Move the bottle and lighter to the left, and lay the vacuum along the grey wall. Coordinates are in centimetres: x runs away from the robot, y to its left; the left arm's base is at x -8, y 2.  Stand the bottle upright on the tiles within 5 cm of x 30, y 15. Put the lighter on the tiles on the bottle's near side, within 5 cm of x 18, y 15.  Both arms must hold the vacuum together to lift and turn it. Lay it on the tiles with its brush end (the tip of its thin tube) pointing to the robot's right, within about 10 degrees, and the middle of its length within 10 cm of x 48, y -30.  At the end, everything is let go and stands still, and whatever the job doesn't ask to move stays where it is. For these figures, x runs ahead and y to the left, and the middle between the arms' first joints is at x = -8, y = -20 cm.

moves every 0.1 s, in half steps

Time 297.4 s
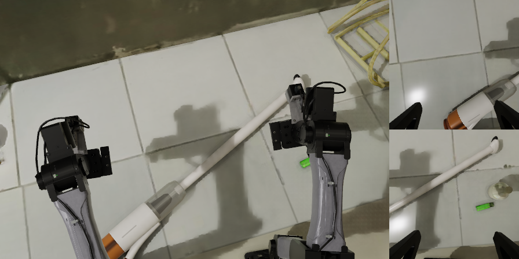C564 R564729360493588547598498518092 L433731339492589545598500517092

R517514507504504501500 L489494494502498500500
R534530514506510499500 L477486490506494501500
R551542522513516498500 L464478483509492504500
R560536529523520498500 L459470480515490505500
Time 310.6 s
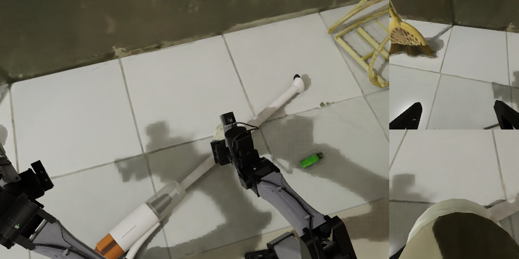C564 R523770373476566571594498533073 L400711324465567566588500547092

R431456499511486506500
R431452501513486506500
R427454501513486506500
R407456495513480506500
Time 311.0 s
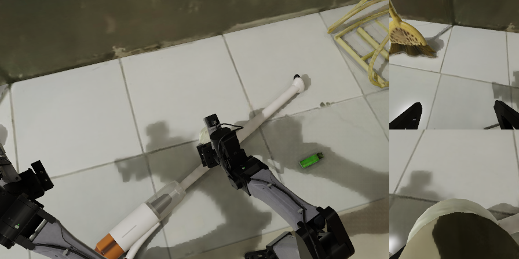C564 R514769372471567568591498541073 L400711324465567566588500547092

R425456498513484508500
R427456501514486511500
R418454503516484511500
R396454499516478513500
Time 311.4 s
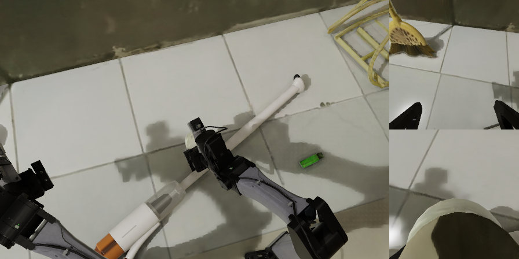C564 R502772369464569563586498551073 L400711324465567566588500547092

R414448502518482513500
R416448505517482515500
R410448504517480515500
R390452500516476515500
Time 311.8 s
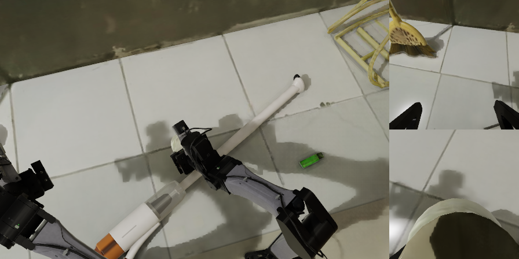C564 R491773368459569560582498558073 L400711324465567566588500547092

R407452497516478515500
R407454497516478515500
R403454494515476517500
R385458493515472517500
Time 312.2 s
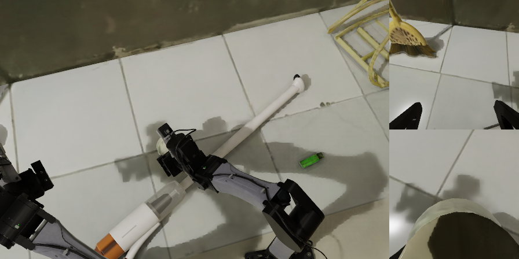C564 R480776367455569557576497564073 L400711324465567566588500547092

R404456492513474517500
R404456490513474517500
R400456492513474517500
R384460489513472519500
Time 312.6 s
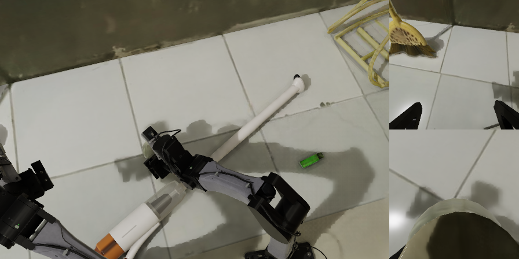C564 R469778365449569552570498571073 L400711324465567566588500547092

R401460488513476519500
R403462484511476516500
R399460485511476516500
R383462486511472518500
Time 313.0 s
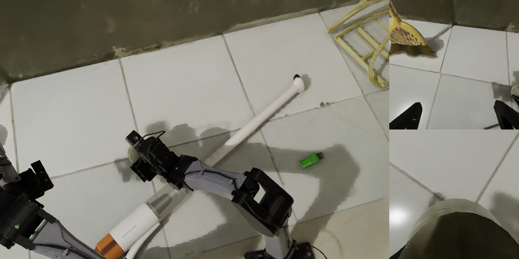C564 R458781364445568547564498577073 L400711324465567566588500547092

R403462484511476518500
R406466481511476516500
R402466482509476516500
R383466482511474518500
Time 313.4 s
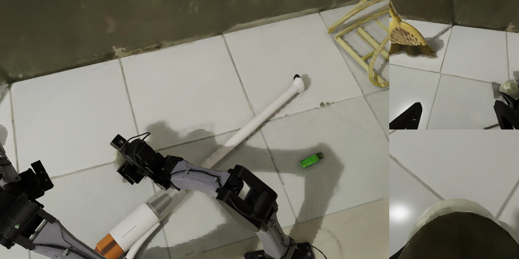C564 R446784362440568543557499582073 L400711324465567566588500547092

R404464480509476516500
R407468475508478514500
R403468476508478514500
R388472477507476516500
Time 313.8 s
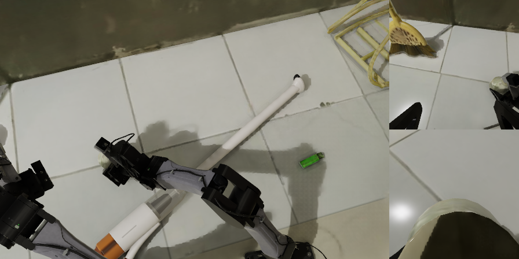C564 R434786361436566539551499586073 L400711324465567566588500547092

R413476474506478511500
R418488469504480509500
R416492470503480507500
R400494471504480509500
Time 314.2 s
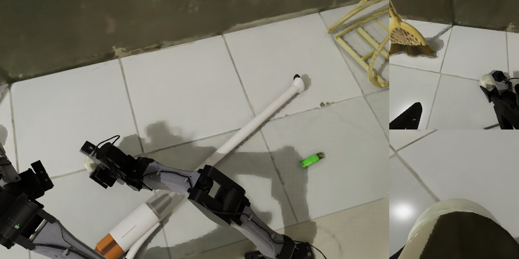C564 R422790360433565536546499589073 L400711324465567566588500547092

R420488471504482509500
R434502470503484507500
R444508475503488507500
R440508483504490509500
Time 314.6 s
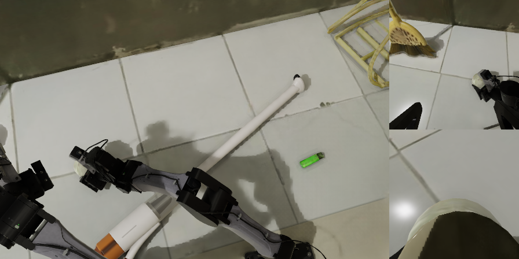C564 R414796359432565533543499590073 L400711324465567566588500547092

R444506482504490509500
R451494481504492509500
R461496481502492509500
R469502480503492507500
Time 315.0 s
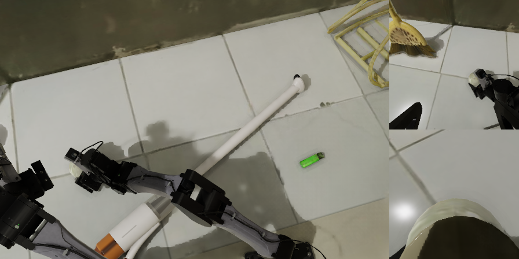C564 R410798359430563533542499591073 L400711324465567566588500547092

R473506481501494504500
R475512481501494504500
R477518480502494502500
R482524478500492500500
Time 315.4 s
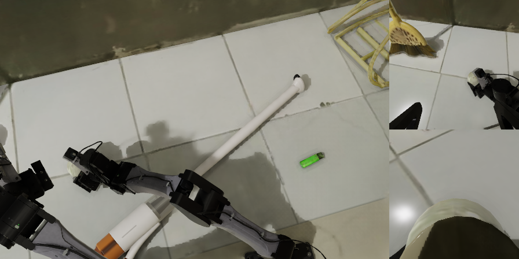C564 R408798360429562534542499591073 L400711324465567566588500547092

R482528478500492500500
R486528477500494498500
R488530475498494498500
R490530476499494496500
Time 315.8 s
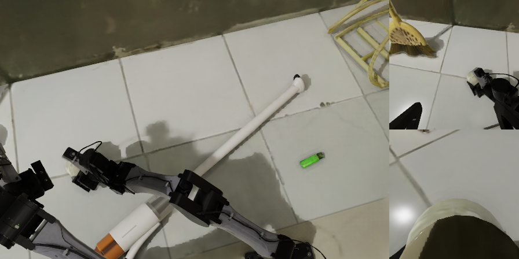C564 R407798360428560534542499591073 L400711324465567566588500547092

R491528474499494496500
R493530474499494496500
R493530474499494496500
R493530474499494496500
R493530474499494496500
R493528474499494496500
R493528474499494496500
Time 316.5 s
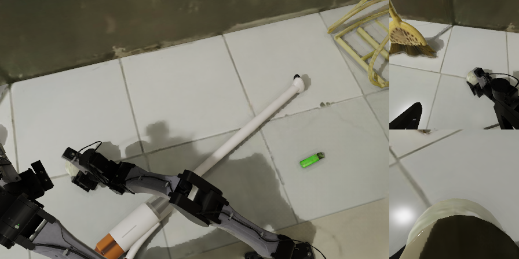C564 R407798360427560534542499591073 L400711324465567566588500547092

R495530475497494495500
R497530475497494495500
R497530475497494495500
R497530475497494493500
R497530475497494493500
R498516487498496498508
R500500500500500500500
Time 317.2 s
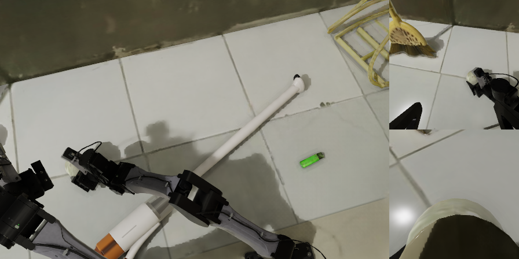C564 R406798360427560534542499591073 L400711324465567566588500547092

R500502498500500500519
R500502498500500500519
R500500498500500500512
hold
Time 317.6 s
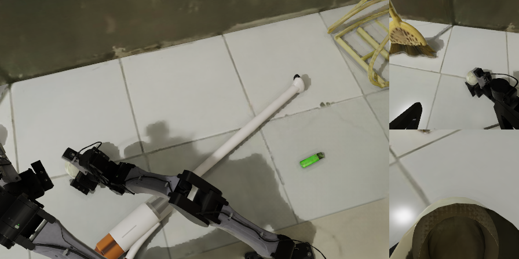C564 R407799360427560534542499591091 L400711324465567566588500547092

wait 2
R505476495
R510454492
R534418482500504500500
R556380474500508500500
R582348466498518502500
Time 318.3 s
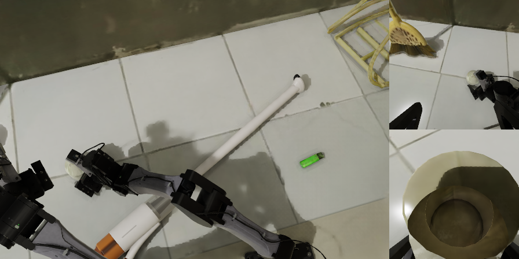C564 R411799358430563533542499591091 L400711324465567566588500547092

R557354478501518508500
R563348479502524513500
R572382487500528510495
R596414489497532504495
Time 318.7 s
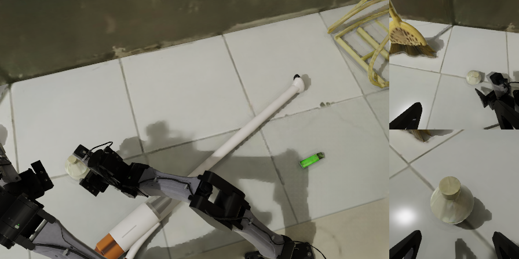C564 R421783355432563538550501587090 L400711324465567566588500547092

R598420496497534504490
R571426499501528506490
R574432506501530508491
R584442509501532508495
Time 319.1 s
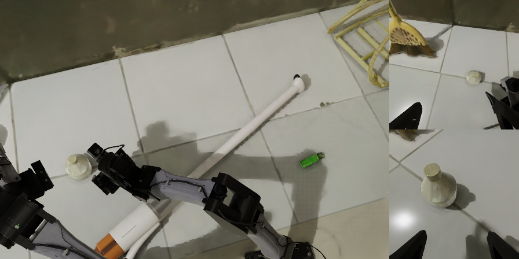C564 R434779353439565546561502579076 L400711324465567566588500547092

R602450511499536508500
R577442512502530511500
R576436518504532513500
R585438524502536513500
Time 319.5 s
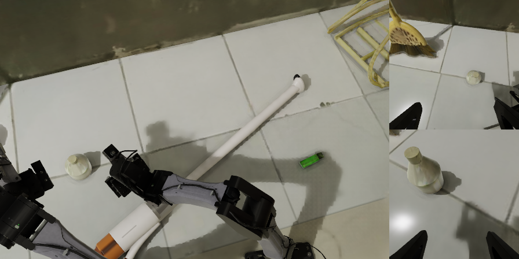C564 R443780352445567550569503572075 L400711324465567566588500547092

R603446525502542511500
R579444525504534511500
R581448523502536509500
R592454521501538508500
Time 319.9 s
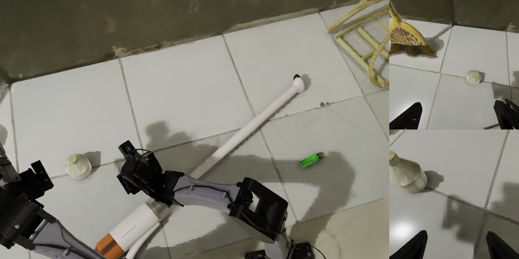C564 R454778354451566556578505562075 L400711324465567566588500547092

R609462518499542504500
R618462520499546504500
R616462520499546504500
R613466517499544504500
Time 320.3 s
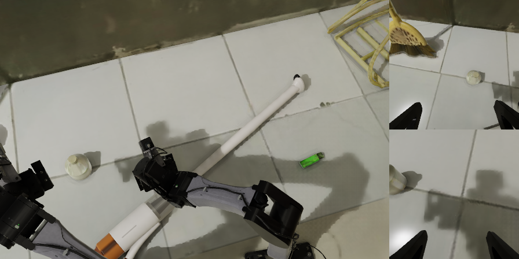C564 R468777356462568563589507545075 L400711324465567566588500547092

R617472516498546502500
R619474514498548502500
R616474511498546502500
R618476510498546500500
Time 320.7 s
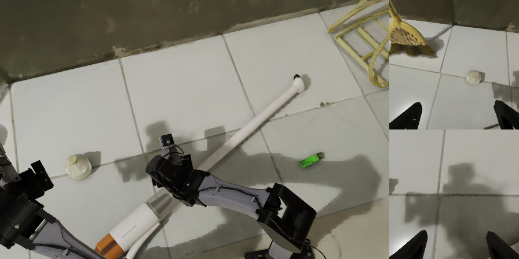C564 R482776358474570566596509527075 L400711324465567566588500547092

R622476510498546500500
R617480507498544500500
R621480506498544498500
R621482504498546498500
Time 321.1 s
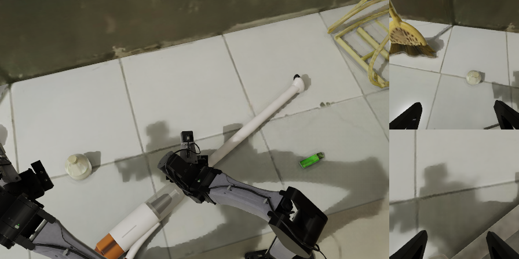C564 R493776359485572568599510511075 L400711324465567566588500547092

R616482501498542498500
R620482502499544496500
R624482501499544496500
R618484498499542496500
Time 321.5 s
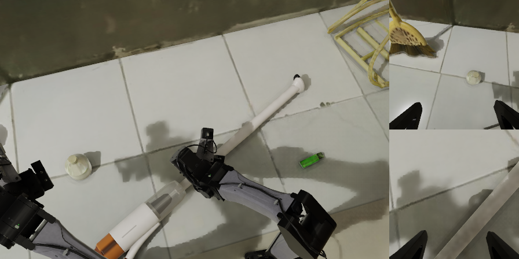C564 R508776361499575567599511489075 L400711324465567566588500547092

R623486496497544495500
R623486494497544493500
R619486494497542493500
R622488490497540493500
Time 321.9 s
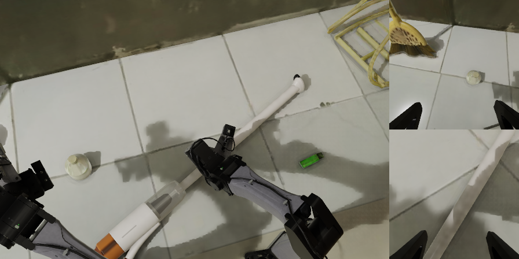C564 R520776363510576564596510472075 L400711324465567566588500547092

R622486488495540493500
R618486487495540493500
R619488485495538493500
R617488483495538493500
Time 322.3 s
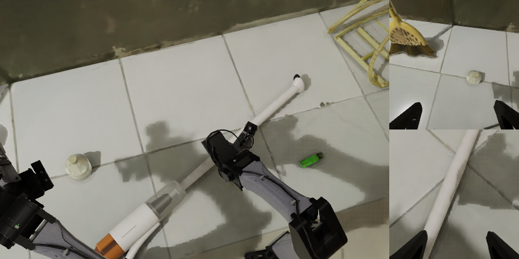C564 R537776365524579557588508452075 L400711324465567566588500547092

R617488483495538493500
R615490481493536495500
R613490480493536495500
R614490478493534495500
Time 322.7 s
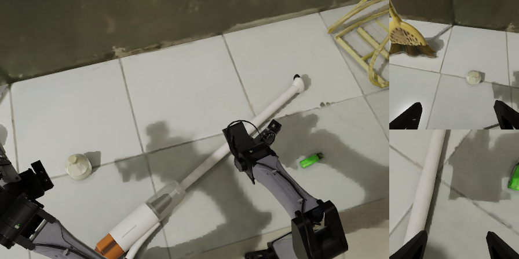C564 R553776367535579550576507435075 L400711324465567566588500547092

R580490474494522497500
R578490476492520497500
R580490476492520497500
R598492477491526496500
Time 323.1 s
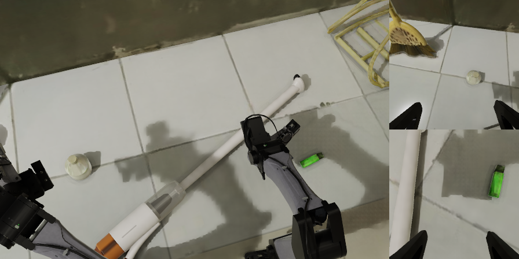C564 R566776367542580543566506425075 L400711324465567566588500547092

R575490477491518496500
R569492480490514498500
R572494485490514498500
R588496488490518500500
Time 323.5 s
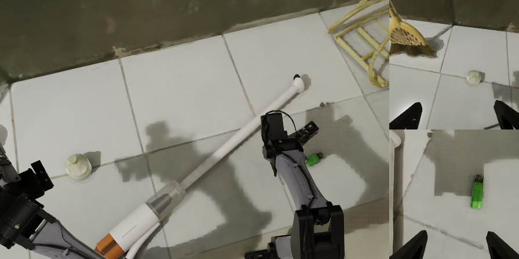C564 R578777366547581535556503417075 L400711324465567566588500547092

R567494490490514498500
R554504496494510499500
R545512500496508499500
R547520501498510500500
